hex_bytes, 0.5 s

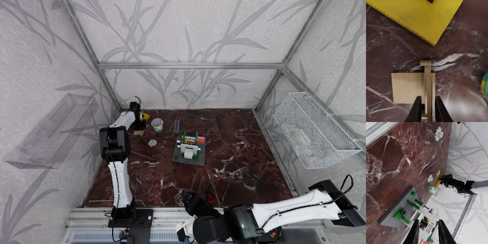R 13 603 111, -62 52 59, -55 -82 15, 26. L -297 760 566, -5 96 28, 99 2 12, 18. Camera 800, 0 77 64, 100 0 0

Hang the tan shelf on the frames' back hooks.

800800800800800800BB9804801865800807800D14
